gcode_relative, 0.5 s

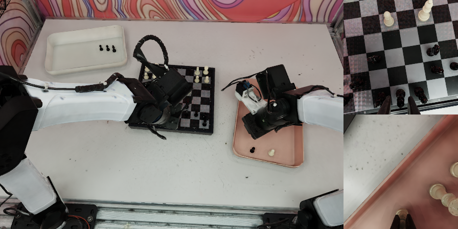R 271 -198 25, 30 18 -94, 53 -85 1, 8. L 278 47 61, 49 -11 -87, -21 -98 0, 17. Camera -126 1 708, 53 4 -85, 5 -100 -1

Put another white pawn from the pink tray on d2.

T1 G91 G1 X9.9 Y13.1 Z46.1 A1.1 B-3.1 C0.4 S0.0
T2 G91 G1 X18.2 Y12.5 Z40.8 A-3.2 B-2.7 C0.5 S15.9
